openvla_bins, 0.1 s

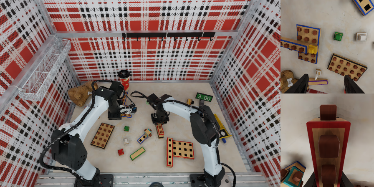R 120 200 936, 0 65 76, 99 -12 10, 31. L -126 120 824, 8 45 89, -2 89 -45, 59. Camera 899, -1 -64 -77

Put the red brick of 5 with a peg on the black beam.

128 128 129 128 128 128 47 128 128 128 128 128 128 164
